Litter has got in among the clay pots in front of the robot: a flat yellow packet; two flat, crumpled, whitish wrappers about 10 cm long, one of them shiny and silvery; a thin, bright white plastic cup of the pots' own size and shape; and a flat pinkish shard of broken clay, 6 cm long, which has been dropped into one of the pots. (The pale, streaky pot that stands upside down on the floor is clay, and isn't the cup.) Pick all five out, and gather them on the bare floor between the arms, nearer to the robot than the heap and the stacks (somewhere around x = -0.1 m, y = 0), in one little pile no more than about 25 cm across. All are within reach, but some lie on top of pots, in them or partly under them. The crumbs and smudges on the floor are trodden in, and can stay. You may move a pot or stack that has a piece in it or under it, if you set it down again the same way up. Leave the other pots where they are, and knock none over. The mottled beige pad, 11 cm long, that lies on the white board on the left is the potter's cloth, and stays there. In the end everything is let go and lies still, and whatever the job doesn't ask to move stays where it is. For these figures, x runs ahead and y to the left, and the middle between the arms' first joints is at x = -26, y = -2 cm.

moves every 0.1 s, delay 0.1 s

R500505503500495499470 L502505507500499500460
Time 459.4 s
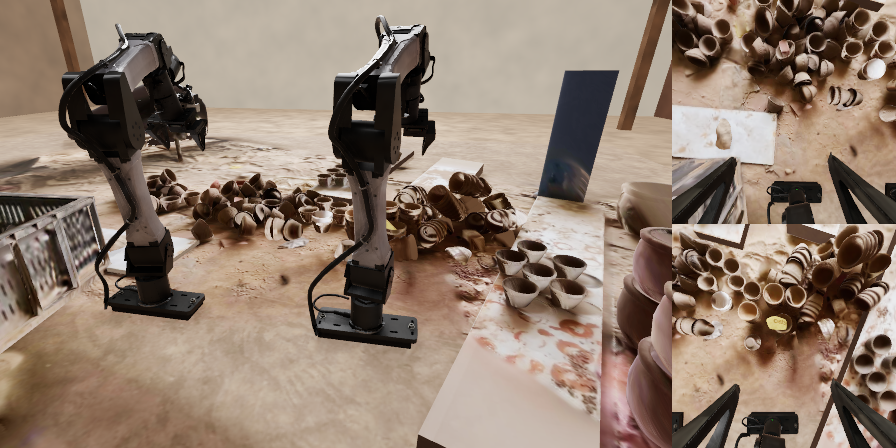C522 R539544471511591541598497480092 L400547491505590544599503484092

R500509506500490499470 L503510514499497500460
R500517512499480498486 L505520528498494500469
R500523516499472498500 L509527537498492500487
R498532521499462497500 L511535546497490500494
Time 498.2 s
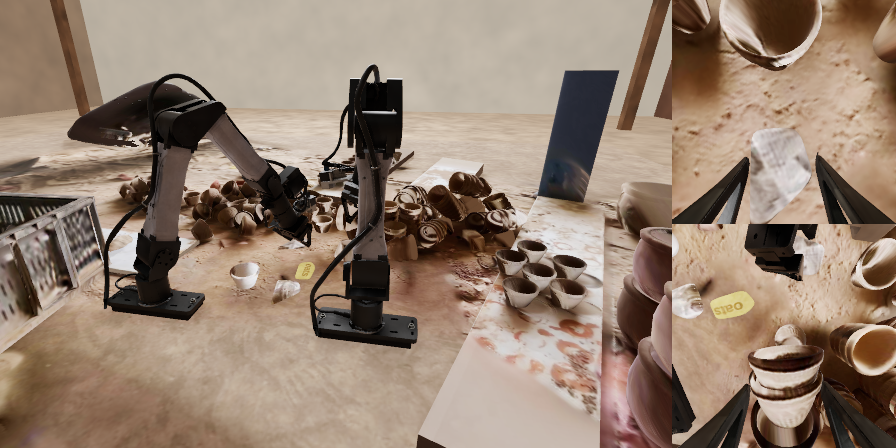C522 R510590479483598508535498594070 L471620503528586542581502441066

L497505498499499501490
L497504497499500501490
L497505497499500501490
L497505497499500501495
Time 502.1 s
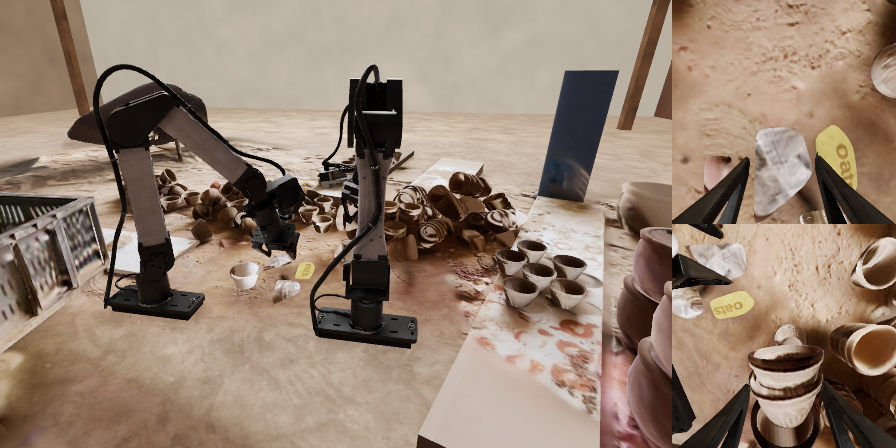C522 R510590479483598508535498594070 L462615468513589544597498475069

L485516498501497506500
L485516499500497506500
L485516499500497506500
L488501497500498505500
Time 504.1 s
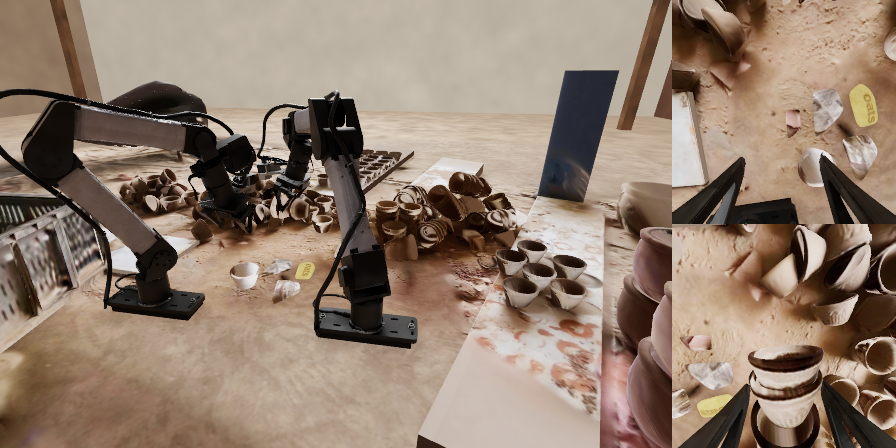C522 R462593507476596513534496594070 L435592463509592538593506464074

R487547497497501502500 L502495500
R495541489495500500500
R496534486494499500500
R495525489496499500500
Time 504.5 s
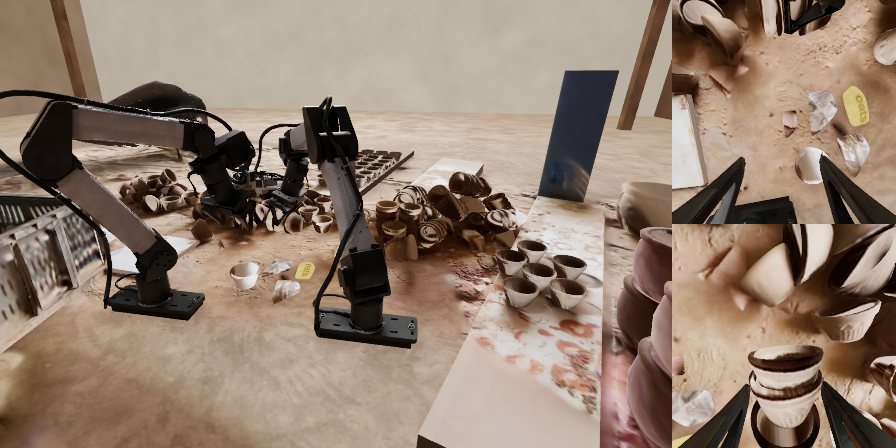C522 R458607511475596514536495593070 L436590463512592538593503463074

R495520490497499501500
R495516489497499500522
R496514488496498500522
R496512489496498500512
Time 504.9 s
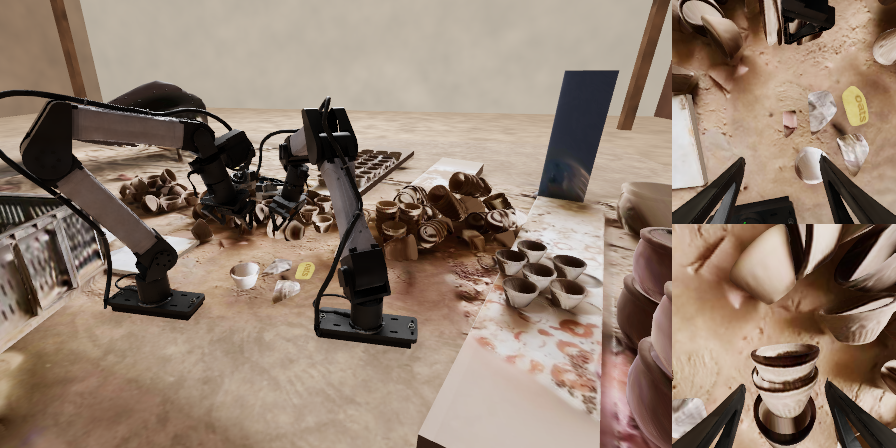C522 R458610511475596515537495593079 L436590463512592538593503463074

R496512489496498500500
R495512489496498500500
R496512489496498500500
R496511489496498500500
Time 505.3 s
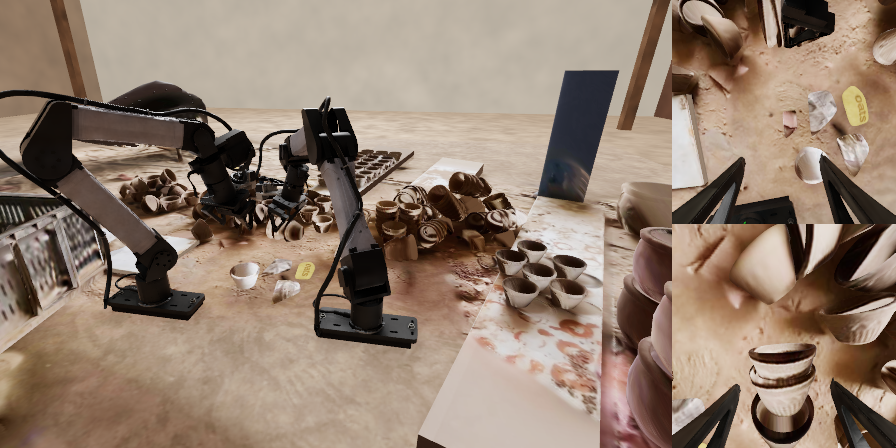C522 R458610511475596514537496593091 L436590463512592538593503463074

R496508492497499500500
R496502498
R496496503
R497488505
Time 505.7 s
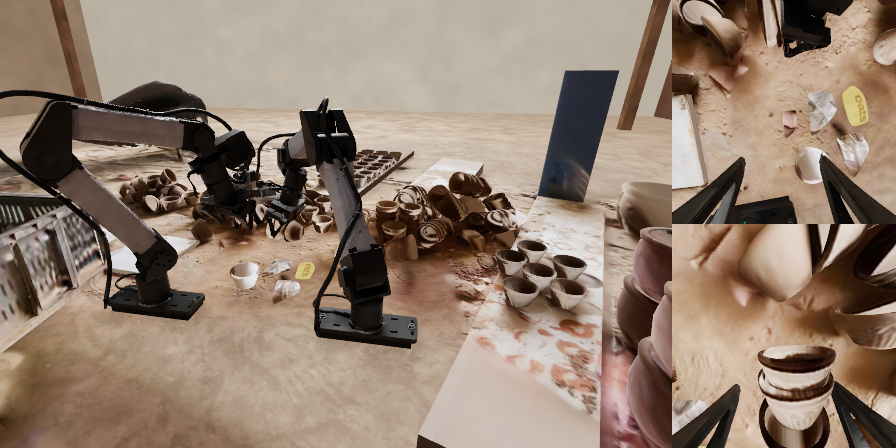C522 R457613508475596511535499594091 L436590463512592538593503463074

R497478507
R496470508503500502500
R496466509504500502500
R497459508504500502500
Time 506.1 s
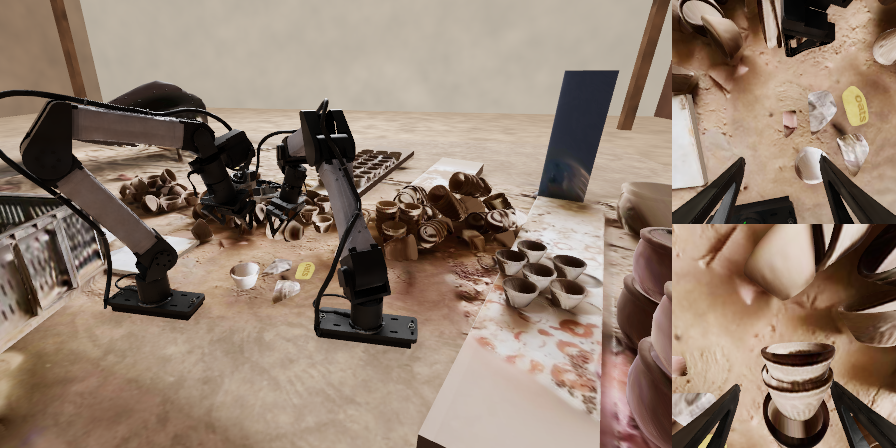C522 R457611508476597508535501594091 L436590463512592538593503463074

R497453508505500502500
R497446508506500502500
R497440508506500503500
R497451509507500503500
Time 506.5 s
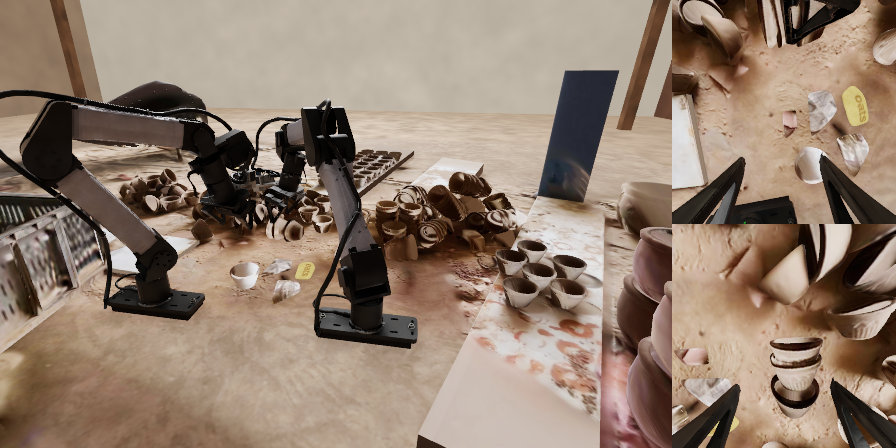C522 R457600508477597506535503594091 L436590463512592538593503463074

R497467509507500503500
R499480505505500502500
R499482504504500501500
R499482504504500501500
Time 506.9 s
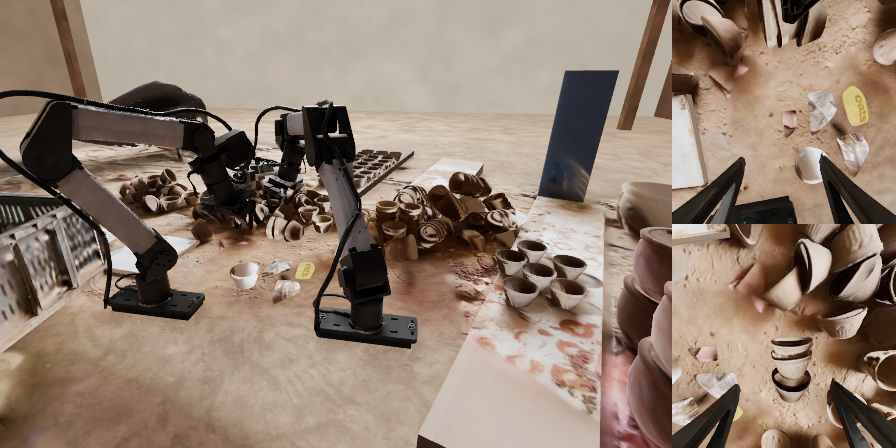C522 R456595509476597508535501594091 L436590463512592538593503463074

R499482505504500502500
R499486504504500501500
R500489502
R500491501
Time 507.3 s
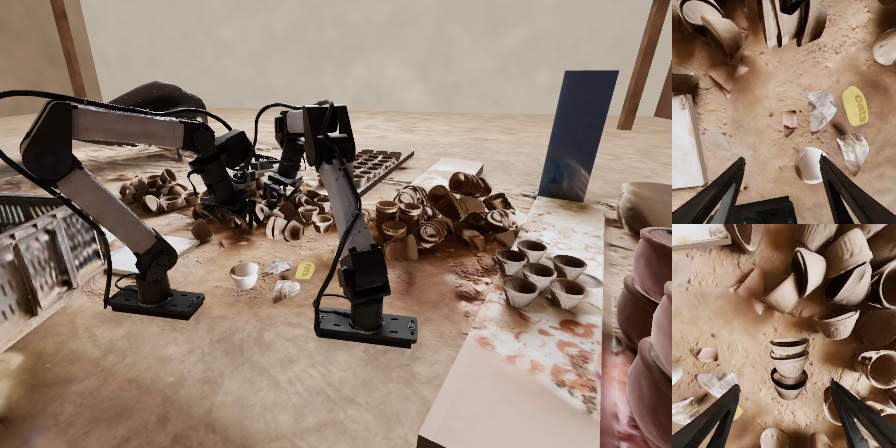C522 R456593509475596509535500594091 L436590463512592538593503463074

R501491501
R501493500
R501494500
R501495501
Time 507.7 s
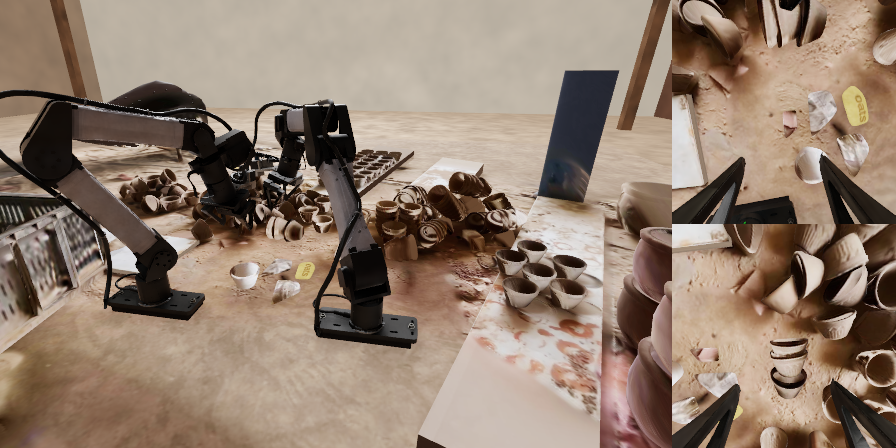C522 R456592510475596510535500594091 L436590463512592538593503463074

hold
hold
R501502500
R501502500
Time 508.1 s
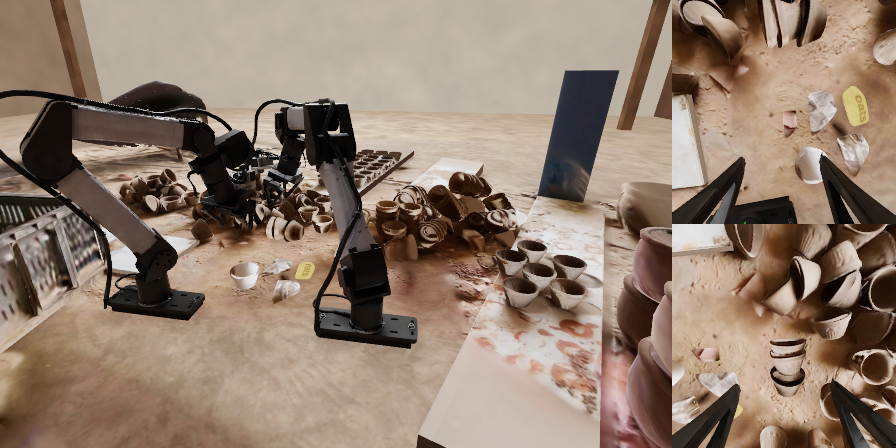C522 R456590510474596511535498594091 L436590463512592538593503463074

R501502500
R501502500
hold
hold
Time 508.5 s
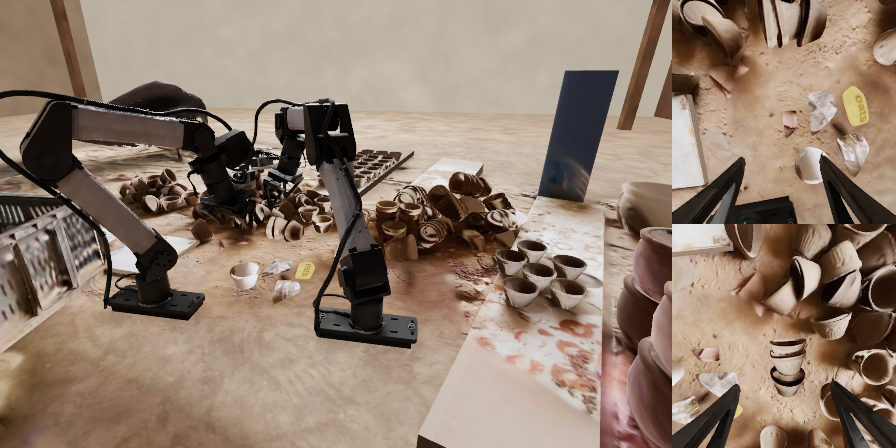C522 R456590510474596511535498594091 L436590463512592538593503463074

hold
hold
hold
hold
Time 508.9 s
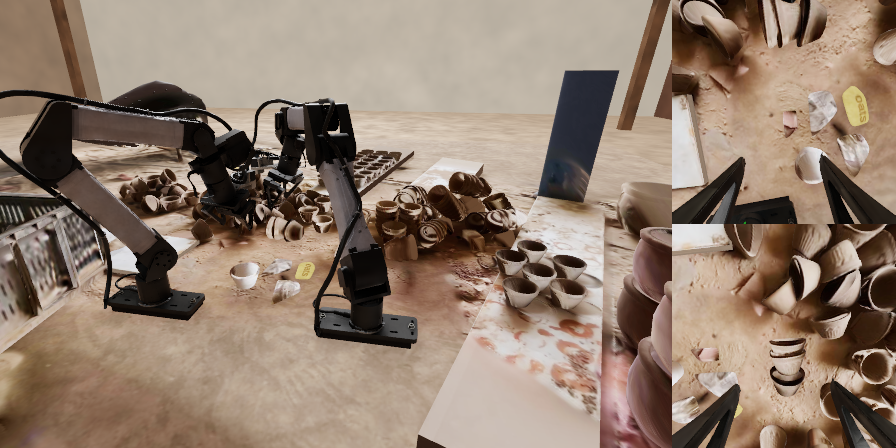C522 R456590510475596511535498594091 L436590463512592538593503463074

hold
hold
hold
hold
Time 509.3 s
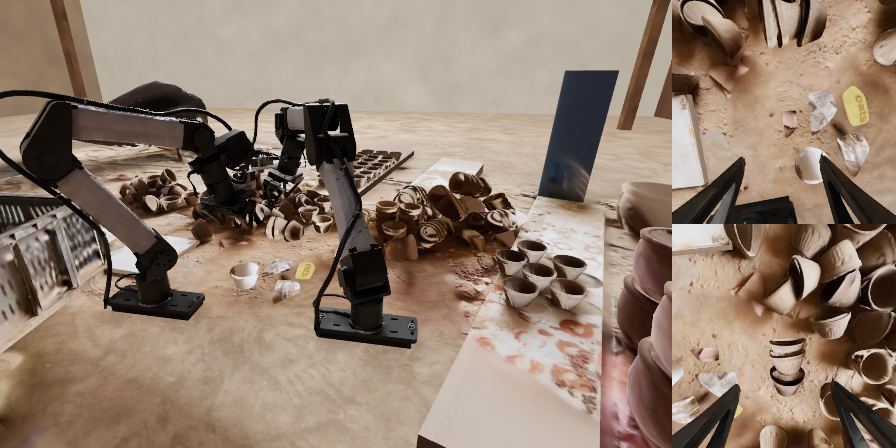C522 R456590510475596512535498594091 L436590463512592538593503463074

done
